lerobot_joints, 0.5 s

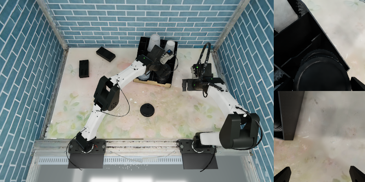R joints 2 78 54 -36 0 0, 334 -290 122, 48 2 -87, 5 -100 0, 94. L joints -42 134 123 -37 7 8, 442 -127 146, 40 -54 -74, -80 -60 0, 89. Camera -139 46 936, 47 -1 -88, 0 -100 1
{"right_j1.pos": 2.1, "right_j2.pos": 77.8, "right_j3.pos": 53.6, "right_j4.pos": -35.9, "right_j5.pos": -0.2, "right_j6.pos": -0.2, "right_grip.pos": 100, "left_j1.pos": -42.1, "left_j2.pos": 133.8, "left_j3.pos": 122.7, "left_j4.pos": -36.8, "left_j5.pos": 6.8, "left_j6.pos": 7.9, "left_grip.pos": 94}

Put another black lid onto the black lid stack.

{"right_j1.pos": 2.1, "right_j2.pos": 77.8, "right_j3.pos": 53.6, "right_j4.pos": -35.9, "right_j5.pos": -0.2, "right_j6.pos": -0.2, "right_grip.pos": 100, "left_j1.pos": -42.5, "left_j2.pos": 139.7, "left_j3.pos": 129.1, "left_j4.pos": -36.5, "left_j5.pos": 6.0, "left_j6.pos": 7.1, "left_grip.pos": 92}
